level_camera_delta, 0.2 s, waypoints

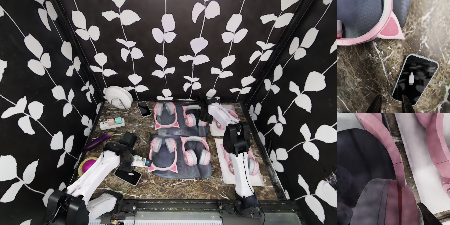R 258 827 619, 17 94 29, 94 -6 -34, 57. L -180 797 303, 8 98 16, -15 17 -97, 30. Camera 897, 1 77 64, 100 -2 0

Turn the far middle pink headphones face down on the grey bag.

R500500500500500500460 L483519472484496508499
